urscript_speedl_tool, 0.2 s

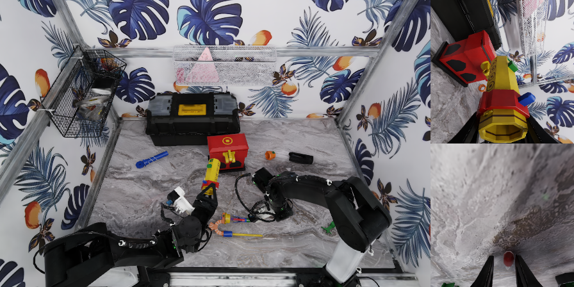R 242 882 371, 24 97 9, -33 -1 94, 26. L -20 708 371, 31 5 95, 27 -96 -4, 48. Camera 900, 0 78 63, 100 0 0

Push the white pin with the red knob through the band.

speedl(in_tool([-0.002, 0.000, 0.001, 0.00, 0.00, 0.00]), a=5) # right
rq_move(185) # right
speedl(in_tool([0.000, 0.000, 0.000, 0.00, 0.00, 0.00]), a=5) # left
rq_move(151) # left
